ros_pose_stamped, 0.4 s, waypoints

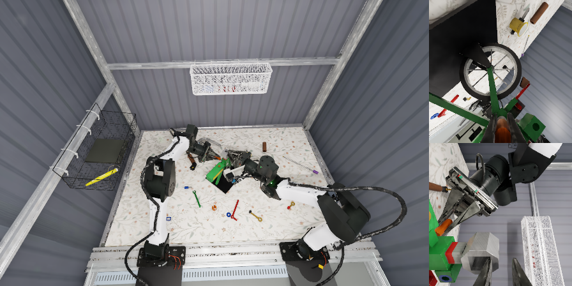R 361 -4 238, 68 74 0, 0 0 100, 23. L 413 50 137, -9 -86 -51, 51 -48 71, 12. Camera -118 74 898, 64 -1 -77, -3 -100 -1
right_pose: {position: {x: 0.3611, y: -0.0044, z: 0.2380}, orientation: {x: 0.257, y: 0.660, z: 0.658, w: 0.255}}
right_gripper: {position: 0.0228}
left_pose: {position: {x: 0.4130, y: 0.0504, z: 0.1374}, orientation: {x: 0.842, y: 0.211, z: -0.169, w: 0.466}}
left_gripper: {position: 0.0124}

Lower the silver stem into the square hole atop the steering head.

right_pose: {position: {x: 0.3611, y: -0.0044, z: 0.2378}, orientation: {x: 0.257, y: 0.660, z: 0.659, w: 0.256}}
right_gripper: {position: 0.0214}
left_pose: {position: {x: 0.4042, y: 0.0401, z: 0.1370}, orientation: {x: 0.840, y: 0.213, z: -0.176, w: 0.468}}
left_gripper: {position: 0.0000}
